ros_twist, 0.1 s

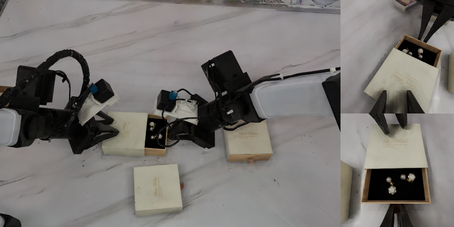R 286 29 27, -2 71 -70, 100 2 -1, 10. L 278 167 50, 39 -68 -62, -86 -51 2, 30. Camera -111 9 707, 55 4 -83, 8 -100 1

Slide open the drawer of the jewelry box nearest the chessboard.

right_twist: {linear: {x: 0.000, y: 0.000, z: 0.000}, angular: {x: 0.00, y: 0.00, z: 0.00}}
right_gripper: {position: 0.008}
left_twist: {linear: {x: 0.001, y: -0.004, z: -0.002}, angular: {x: 0.00, y: 0.00, z: 0.00}}
left_gripper: {position: 0.030}
